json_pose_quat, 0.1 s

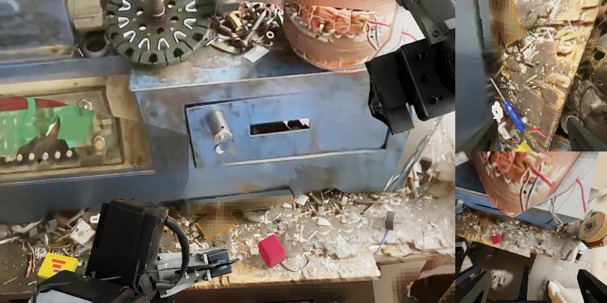R 280 -271 316, 48 0 -88, 3 -100 2, 92. L 317 46 48, 53 -15 -84, -83 10 -54, 73. Camera -2 -4 712, 57 -13 -81, -30 -95 -6
{"right": {"position": [0.280, -0.271, 0.316], "rotation": [0.004, 0.969, 0.014, 0.247], "gripper": 0.092}, "left": {"position": [0.317, 0.046, 0.048], "rotation": [0.158, -0.627, 0.724, -0.239], "gripper": 0.073}}

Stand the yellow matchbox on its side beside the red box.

{"left": {"position": [0.321, 0.086, 0.058], "rotation": [0.047, -0.721, 0.598, -0.348], "gripper": 0.074}}
